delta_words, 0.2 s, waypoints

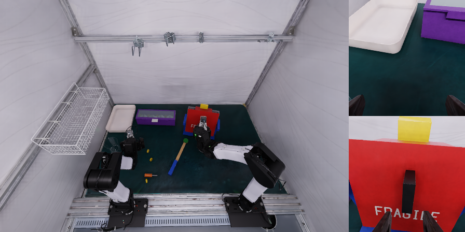R 170 718 547, 13 27 95, 99 -2 -13, 38. L -283 823 500, -25 47 85, 96 6 26, 92. Camera 887, 0 75 66, 100 0 0

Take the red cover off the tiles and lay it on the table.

R up 4 away 7 tipaway 1 cw 2 tipleft 1 close 1
